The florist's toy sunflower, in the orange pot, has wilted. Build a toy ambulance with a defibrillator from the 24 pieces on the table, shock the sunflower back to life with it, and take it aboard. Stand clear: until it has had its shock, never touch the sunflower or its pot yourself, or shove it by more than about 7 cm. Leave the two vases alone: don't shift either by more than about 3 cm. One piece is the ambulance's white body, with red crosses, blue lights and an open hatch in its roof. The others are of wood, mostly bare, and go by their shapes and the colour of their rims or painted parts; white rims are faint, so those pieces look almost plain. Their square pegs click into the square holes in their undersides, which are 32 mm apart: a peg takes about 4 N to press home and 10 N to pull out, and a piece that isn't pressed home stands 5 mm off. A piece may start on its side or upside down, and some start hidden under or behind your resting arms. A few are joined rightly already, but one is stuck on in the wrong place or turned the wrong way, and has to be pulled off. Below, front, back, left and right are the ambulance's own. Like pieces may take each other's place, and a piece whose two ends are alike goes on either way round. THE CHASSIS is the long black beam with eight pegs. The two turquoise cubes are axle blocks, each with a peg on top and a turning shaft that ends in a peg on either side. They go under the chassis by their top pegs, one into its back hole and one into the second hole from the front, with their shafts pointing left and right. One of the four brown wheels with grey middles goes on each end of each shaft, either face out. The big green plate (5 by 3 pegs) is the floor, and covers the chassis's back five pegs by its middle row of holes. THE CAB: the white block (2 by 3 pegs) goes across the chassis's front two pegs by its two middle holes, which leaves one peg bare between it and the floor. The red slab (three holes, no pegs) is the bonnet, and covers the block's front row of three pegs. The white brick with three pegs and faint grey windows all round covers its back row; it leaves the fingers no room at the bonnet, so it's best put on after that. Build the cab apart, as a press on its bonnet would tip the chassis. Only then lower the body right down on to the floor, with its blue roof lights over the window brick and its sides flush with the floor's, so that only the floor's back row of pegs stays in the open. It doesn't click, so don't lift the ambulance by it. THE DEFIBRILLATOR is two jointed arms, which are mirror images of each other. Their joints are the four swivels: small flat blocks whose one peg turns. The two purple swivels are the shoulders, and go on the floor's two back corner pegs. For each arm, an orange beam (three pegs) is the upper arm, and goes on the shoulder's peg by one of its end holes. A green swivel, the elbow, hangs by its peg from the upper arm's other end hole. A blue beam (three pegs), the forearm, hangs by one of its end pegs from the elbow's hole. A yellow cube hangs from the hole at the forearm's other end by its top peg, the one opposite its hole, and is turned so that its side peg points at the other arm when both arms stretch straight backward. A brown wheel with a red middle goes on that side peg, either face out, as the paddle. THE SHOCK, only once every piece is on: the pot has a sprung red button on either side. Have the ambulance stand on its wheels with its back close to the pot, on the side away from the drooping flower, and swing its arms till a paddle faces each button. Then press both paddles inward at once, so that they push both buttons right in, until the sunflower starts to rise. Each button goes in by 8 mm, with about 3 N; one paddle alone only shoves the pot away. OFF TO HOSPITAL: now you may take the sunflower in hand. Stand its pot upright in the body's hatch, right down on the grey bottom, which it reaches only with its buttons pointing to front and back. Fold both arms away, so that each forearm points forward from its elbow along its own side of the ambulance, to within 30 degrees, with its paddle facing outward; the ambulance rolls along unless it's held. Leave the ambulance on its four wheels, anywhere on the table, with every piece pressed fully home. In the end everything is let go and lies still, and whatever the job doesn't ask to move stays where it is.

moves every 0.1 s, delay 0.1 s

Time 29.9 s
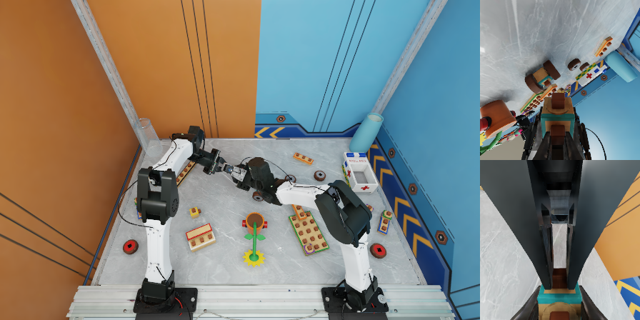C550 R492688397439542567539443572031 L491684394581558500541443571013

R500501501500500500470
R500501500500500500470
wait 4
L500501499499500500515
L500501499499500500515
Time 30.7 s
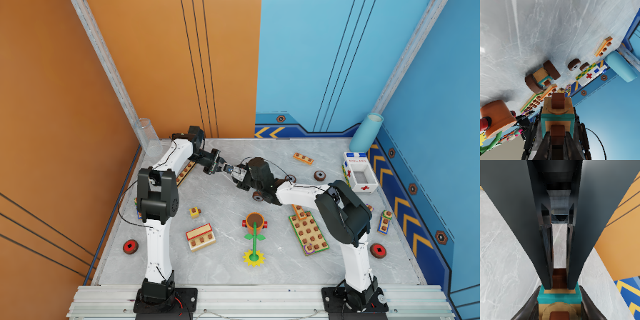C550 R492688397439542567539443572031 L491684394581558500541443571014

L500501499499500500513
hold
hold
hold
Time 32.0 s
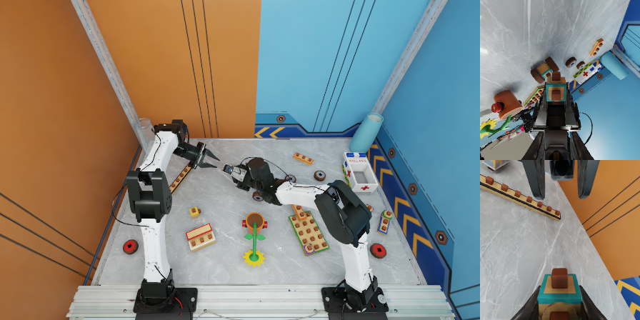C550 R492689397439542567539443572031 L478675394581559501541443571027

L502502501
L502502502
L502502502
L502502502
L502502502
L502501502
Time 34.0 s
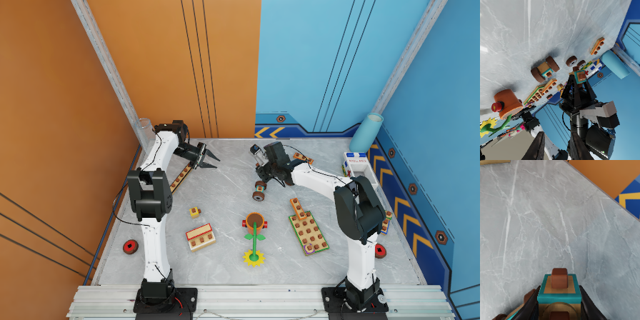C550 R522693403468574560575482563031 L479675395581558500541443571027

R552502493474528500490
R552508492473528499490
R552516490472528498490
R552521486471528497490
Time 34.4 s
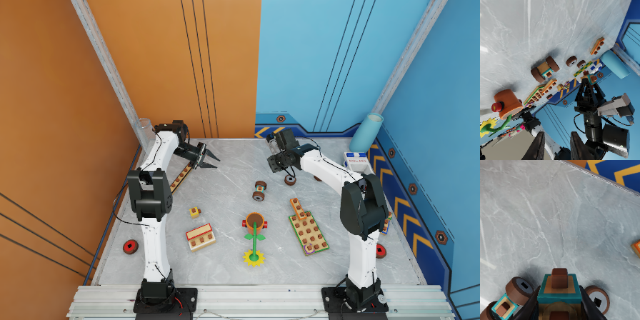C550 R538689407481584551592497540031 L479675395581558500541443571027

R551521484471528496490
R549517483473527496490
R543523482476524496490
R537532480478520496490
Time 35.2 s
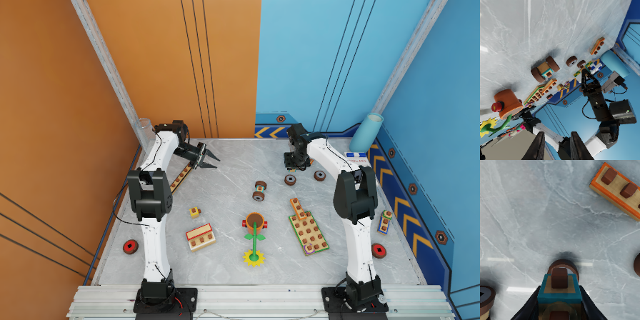C550 R556700407496596529600503505031 L479675395581558500541443571027

R506509487494501497490
R506508487494501497490
R506508487494501497490
R506507487494501497490
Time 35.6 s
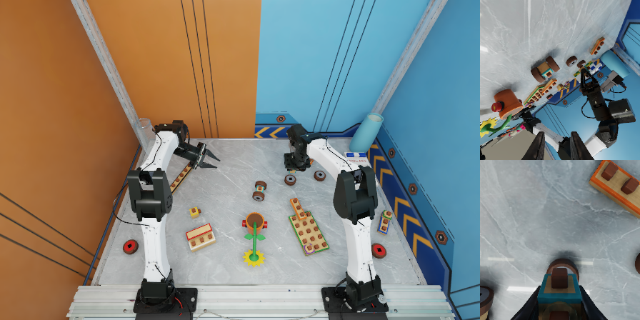C550 R556701407497596529600502504031 L479675395581558500541443571027

R506507487494501497490
R507507487494501497490
R506507487494501497490
R506507487494501497490
R506507487494501497490
R507507487494501497490
R507507487494501497490
R506507488494501498490
R505506488494501498490
R504506488494501498490
R504506488494501498490
R504506488494500498490
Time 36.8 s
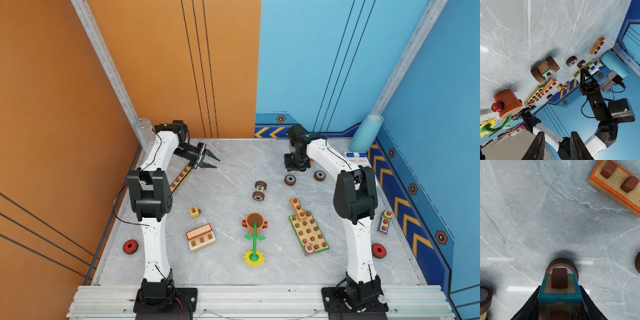C550 R556701407497596528600502503031 L479675395581558500541443571027

R504506488494500498490
R504506488494500498490
R504506488494500498490
R504506488494500498490
R504506488494500498490
R504505490495500498490
R503504492496500498490
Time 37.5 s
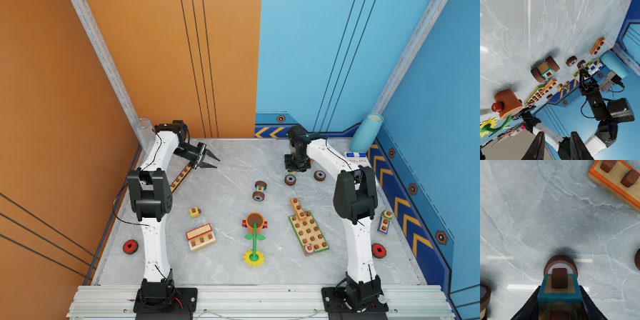C550 R557702405498597525600502503031 L479675395581558500541443571027

R502503495
R501503497
R501502499
R501502499
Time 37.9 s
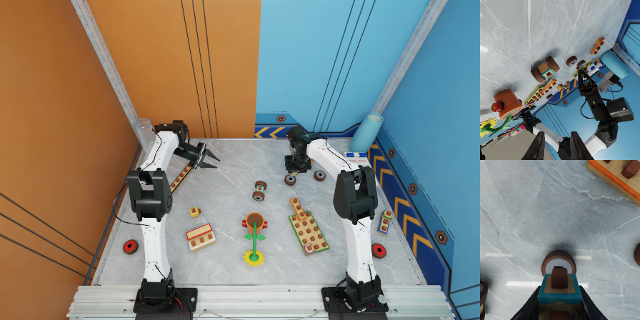C550 R557702404498597524600501503031 L479675395581558500541443571027

R501502500
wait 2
R500503501500502500490
R499506501500505500490
R498509501500506500490
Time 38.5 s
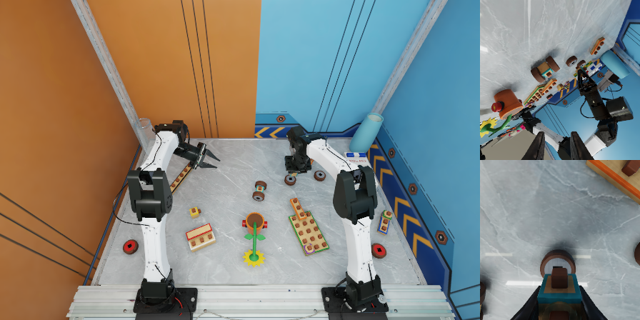C550 R558703404499597523600501502031 L479675395581558500541443571027

R498510501500507500490
R497510501500507500490
R496508502501506501490
R495506502501504501490
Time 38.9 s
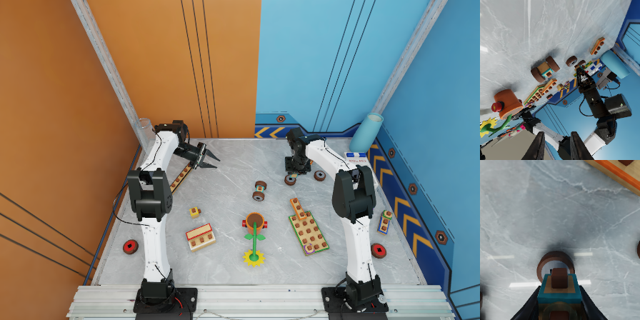C550 R558705404501598522600500496031 L479675395581558500541443571027

R496503502
R496502502
R496502502
R496502502
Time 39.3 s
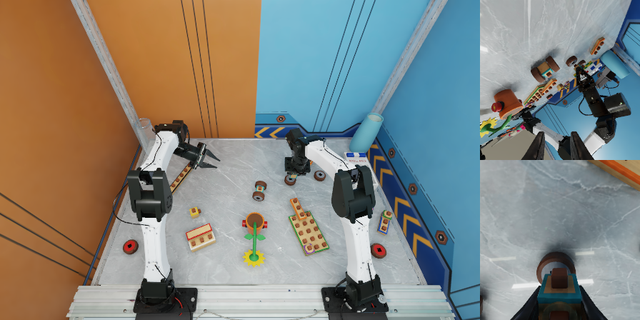C550 R558706404501598522600501493031 L479675395581558500541443571027

R496502502
R496502502
R496502501
R496502501
R496502501
R496502502
R496501502
R496501501
R497501501
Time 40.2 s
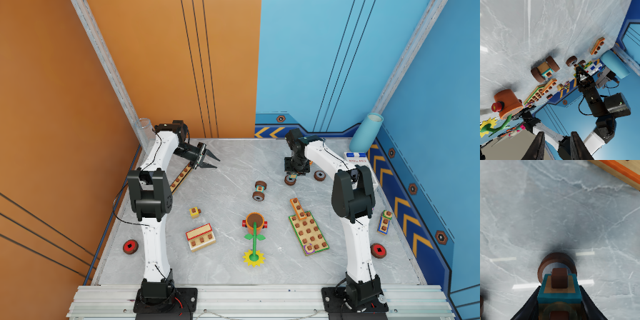C550 R558706404501598522600501493031 L479675395581558500541443571027

R497501501
R498501501
R498501501
R498501501
R498501501
R498501501
R498501501
R498501501
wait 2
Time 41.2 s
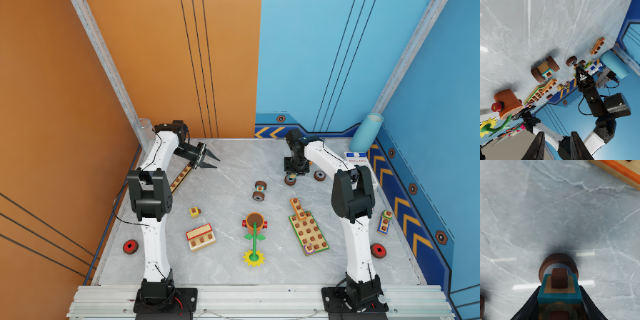C550 R557706404501597523600501493031 L479675395581558500541443571027

hold
R497501500500498499490
R495501500500497499490
R496501500500497499490
R498499501
R500498502
R501497502
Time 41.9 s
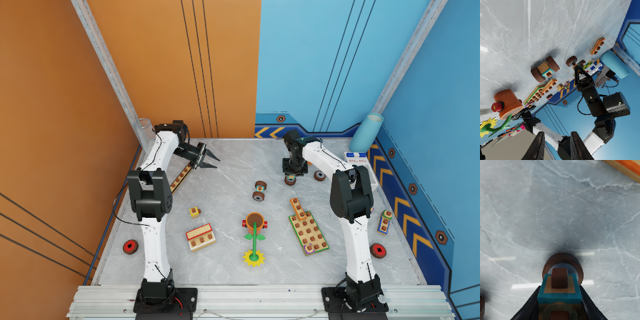C550 R556707404501598522600500494031 L479675395581558500541443571027

R501497502
R501497502
R501497502
R501497502
R501497502
R500497502
R501497502
R500497502
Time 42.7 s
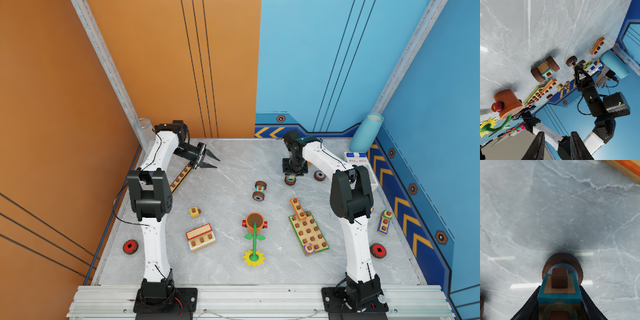C550 R556707404501597522600500495031 L479675395581558500541443571027

R501497502
R501497502
R500497502
R501497502
R501497502
R500497502
R500497502
R501497502
R501497502
R500497502
R500497502
R501497502
R500497502
R500497502
R501497502
R502497503501501501490
R502497503
R502497503
R502497503
R501497503
R501498502
R500497502
R500498502
R500498501
R500497502
R501498501
R501498501
R500498501
R500498501
R500498501
R501498501
R501498501
R500498501
R500498501
R500498501
R500498501
R500498501
R500498501
R500498501
R500498501
R499498501
R500498501
R500498501
R500498501
R501498501500501500490
R502498501499502500490
R502498501
R502498500
R503500498
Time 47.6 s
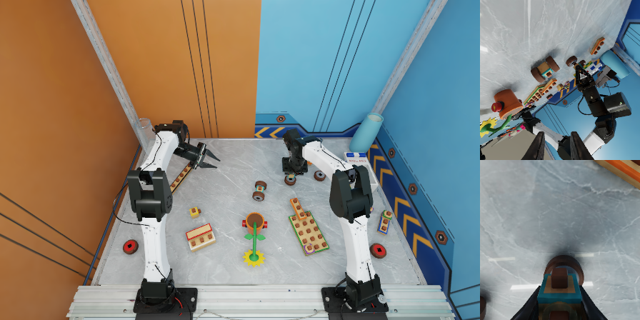C550 R556707405501597523600501495031 L479675395581558500541443571027

R503500498
R502500498
R502500498
R503500498
R503500498
R503500498
R502500498
R503500498
R502500499
R502500499
R502500499
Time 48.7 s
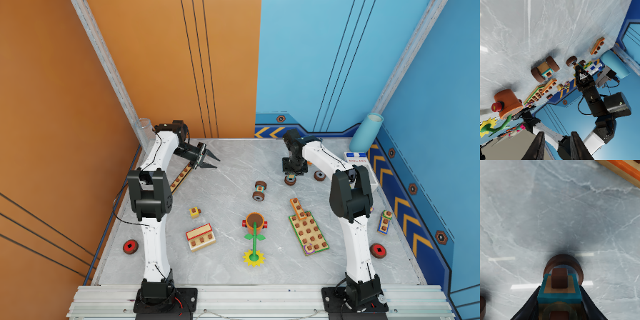C550 R556707404501597522600500495031 L479675395581558500541443571027

hold
hold
hold
hold
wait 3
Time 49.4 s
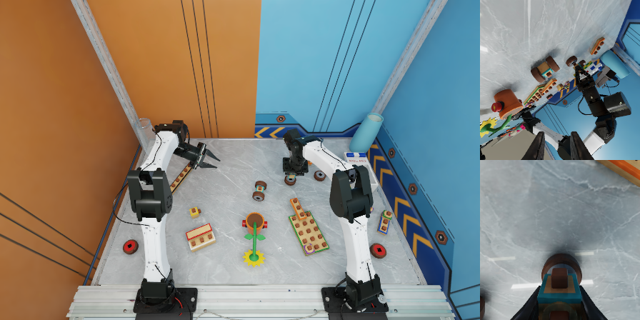C550 R556707404501598522600500494031 L479675395581558500541443571027

hold
R500502500
R500504500
R500506500499500500490
R500508499
R500510498498500500490
R501509498
R501510497498500500490
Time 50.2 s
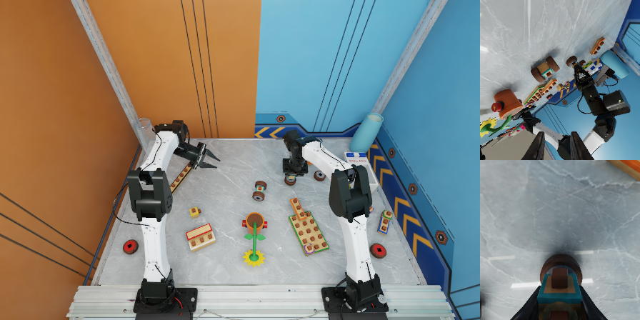C550 R556708404502598520600500494031 L479675395581558500541443571027

R501511496497500500490
R501511496
R500511496
R500512495497499500490
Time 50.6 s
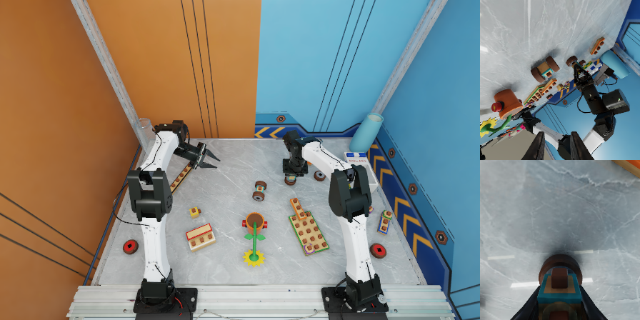C550 R557710403502598519600499493031 L479675395581558500541443571027

R500513494497499500490
R501518491495499499490
R502524487492499499490
R503529483490499498490
R504534479488499498490
R504532479489499498490
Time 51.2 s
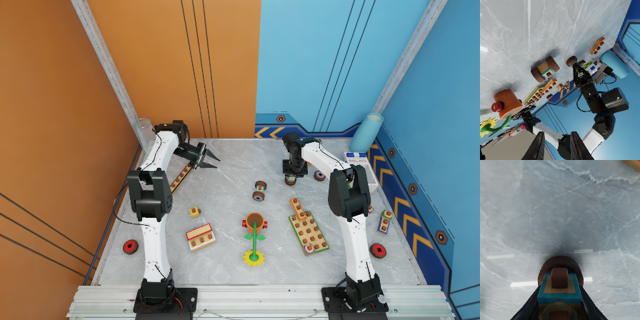C550 R557710403502598519600499493031 L479675395581558500541443571027

R504532480489499498490
R503524486492499498490
R502515491496499499490
R501507496499499500490
R499500501501499500490
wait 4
R499501501501499501517
R499501500501499501517
R499501500501500501516
hold
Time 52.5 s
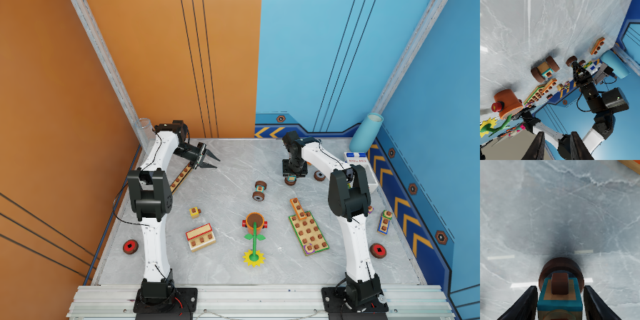C550 R557710404502598520600500493047 L479675395581558500541443571027

hold
R500499498
R500492496
R500484495
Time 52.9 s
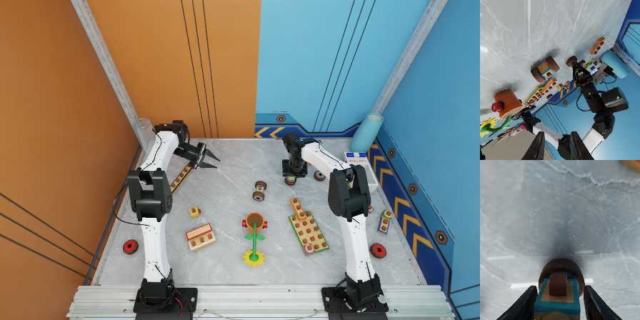C550 R557711404502598520600500493047 L479675395581558500541443571027

R500474493
R500464492499500500500
R499459494
R498458495
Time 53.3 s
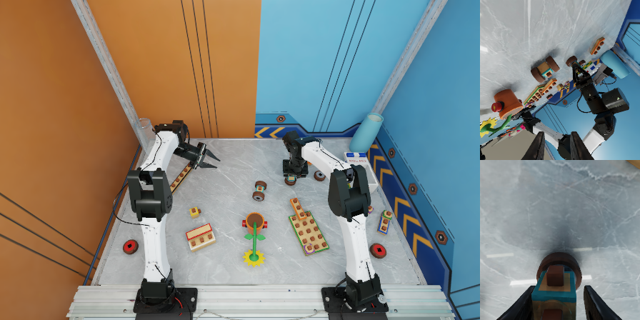C550 R557707403502598518600499493047 L479675395581558500541443571027

R500469493
R500476492
R500478495
R499478497
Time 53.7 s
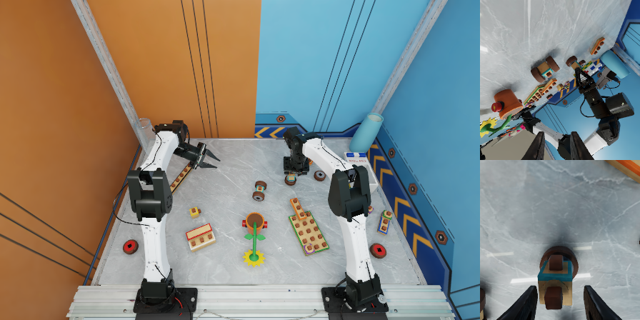C550 R557705402503599516600498493047 L479675395581558500541443571027

R499478498503501501500
R499478499503501501500
R499478499504501501500
R499478500504501501500
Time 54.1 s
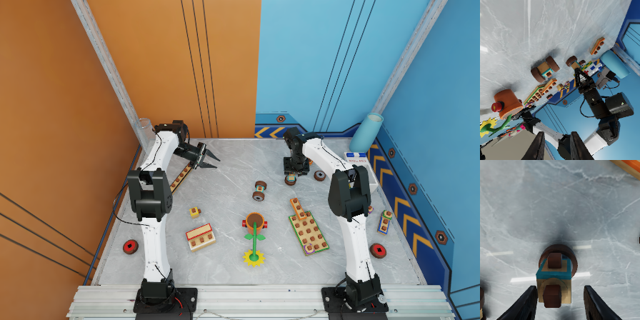C550 R557705402503599516600498493047 L479675395581558500541443571027

R499478500504500501500
R500478500504500501500
R499478500504500501500
R499478500504500501500
R499478500504500501500
R500478500504500501500
R499478500504500501500
R500480499503500501500
R500485499
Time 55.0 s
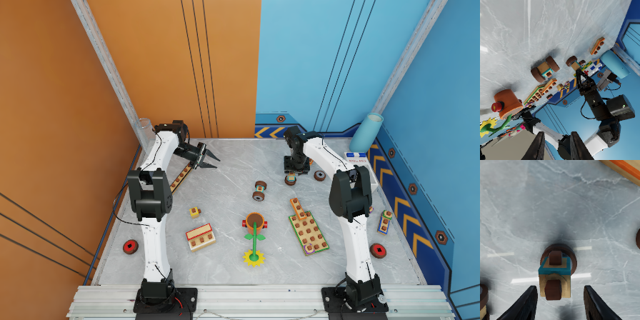C550 R557703402503598517600499493047 L479675395581558500541443571027

R500488499
R499488499
R499488499
R499488500
R500488500
R500488500
R499488500
R499488500
R501478500502502501528
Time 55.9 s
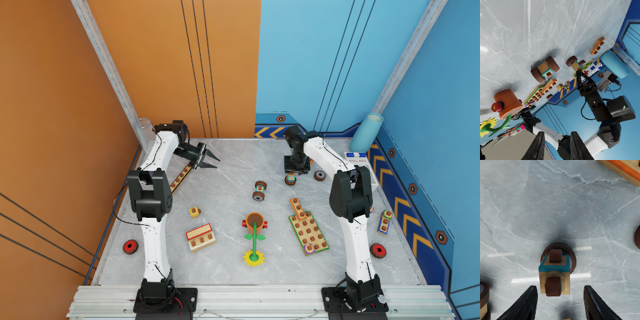C550 R557702402503599517600499493047 L479675395581558500541443571027

R503468500502503501528
R520467503503515500515
R537474503503527499500
R554485501502538499500
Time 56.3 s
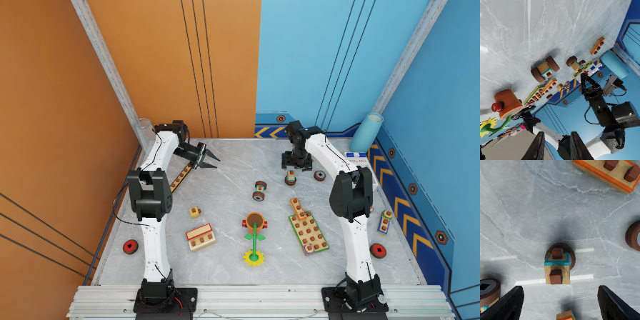C550 R558696403502598520599500487074 L479675395581558500541443571027

R563488502502543498500
R563488503504545498500
R559488502504545498500
R548500503504539498500
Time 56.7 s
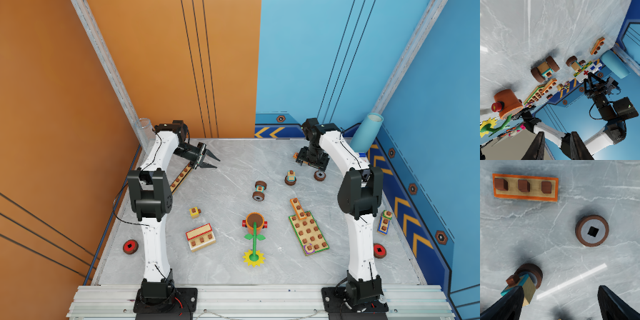C550 R579695405512598517583499444074 L479675395581558500541443571027

R539514503504533498500
R525530502501521498500
R515539502500512498500
R508533505501506498500
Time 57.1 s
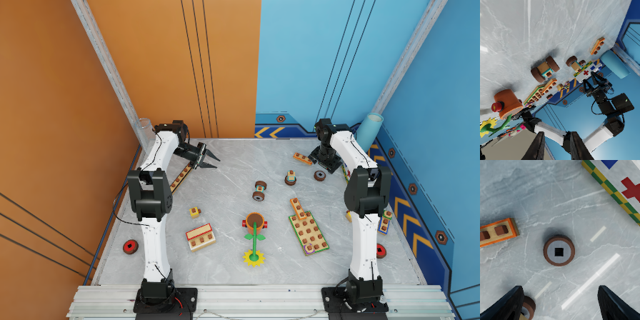C550 R590698405517597515566500425074 L479675395581558500541443571027

R505529507501503498500
R505521506
R504517504
R503515500
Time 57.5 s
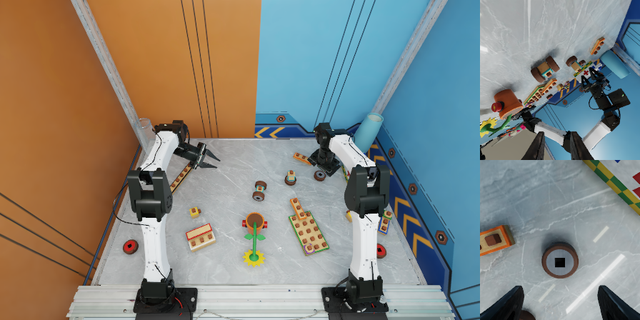C550 R590703407517597518564503423074 L479675395581558500541443571027

R503515499497501498500
R503515498497501498500
R503515497497501498500
R503513497497501498500
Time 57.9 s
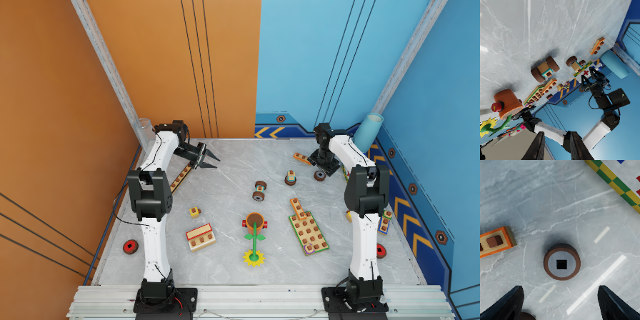C550 R590703407517597518564503423074 L479675395581558500541443571027

R503513497497501498500
R503513497497501498500
R502513497497501498500
R502513497497501498500
R502513497497501498500
R503513497497501498500
R503513497497501498500
R503512497497501498500
R502511497497501498500
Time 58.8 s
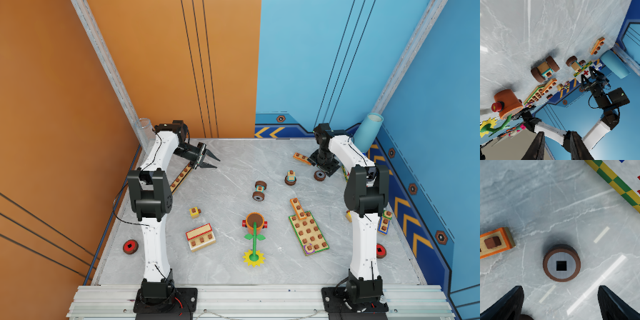C550 R590704407518597518564502423074 L479675395581558500541443571027

R502510497498501498500
R502509497
R503509497
R503507498
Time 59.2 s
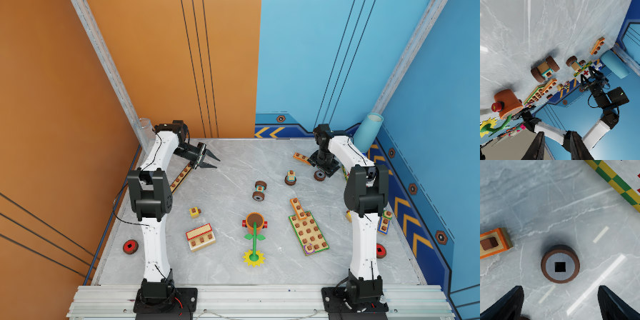C550 R590705407518597517563502423074 L479675395581558500541443571027

R502507498
R502507498
R502507498
R502507498
R502507498
R502514499
R501520501
R500519501
R501518502
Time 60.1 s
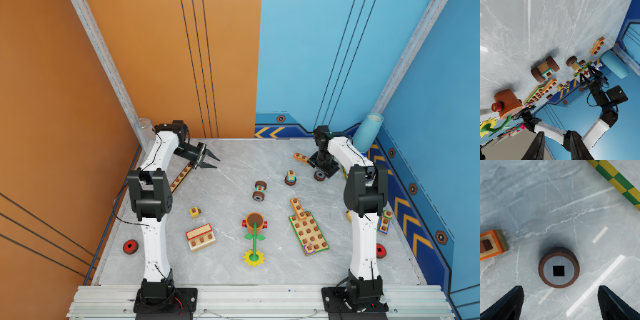C550 R591708407519597516563501422074 L479675395581558500541443571027

R502515503
R502513503
R501513503
R501514502
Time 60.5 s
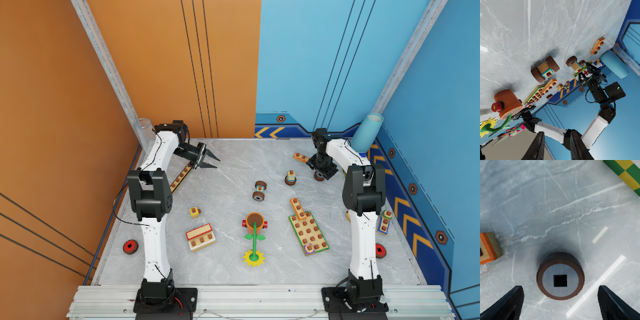C550 R591712408519597516563501422074 L479675395581558500541443571027

R502513501
R502513501
R502511501
R502509501
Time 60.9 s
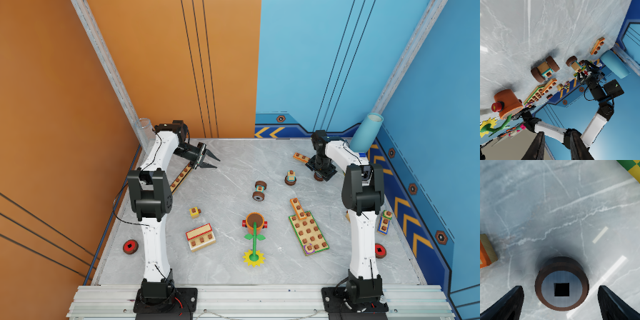C550 R591715408519597516563501422074 L479675395581558500541443571027

R502506500
R501505499
R501505499
R502504499
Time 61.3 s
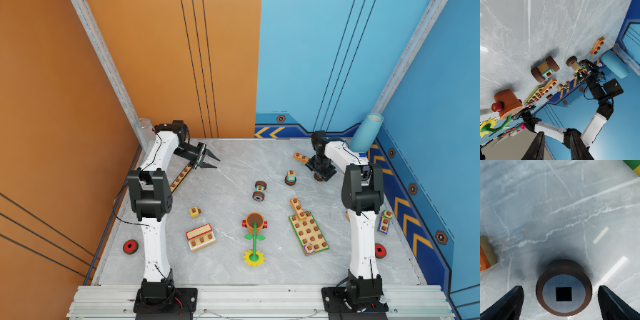C550 R591716409519597516563501422074 L479675395581558500541443571027

R502504498
R501504498
R502505498
R502504498
R502504498
R502504499
R501504499
R502504499
R502504499
R502504499
R501504499
R502504499
R502503499
R501503499
R501502499
R501502499
R502502499
R501502499
R501502499
R501502499
R502502499
R501502499
R501502499
R501503499
R501503499
R501502499
R501502499
R501502499
R501502499
R501502499
R501502499
R501502499
R501502499
R501502499
R501502499
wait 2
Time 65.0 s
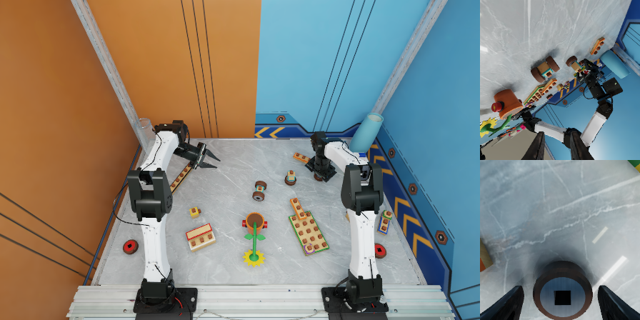C550 R591716408519597516563500422074 L479675395581558500541443571027

hold
R500500500501499500460
R500500500501499500460
R500499500501500500460
R500498501501500500460
